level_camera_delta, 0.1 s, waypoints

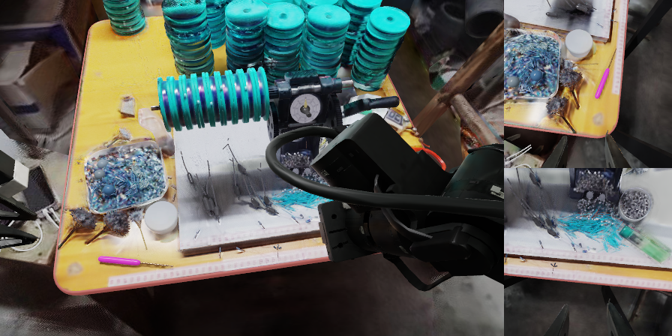R 127 438 187, -11 91 39, 97 1 24, 31. L -290 448 183, 64 76 12, 29 -10 -95, 31. Camera 560, 2 85 53, 100 -2 0

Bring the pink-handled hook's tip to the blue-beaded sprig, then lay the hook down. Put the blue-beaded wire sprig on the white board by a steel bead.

R470540495500500498496 L527533498509534493497
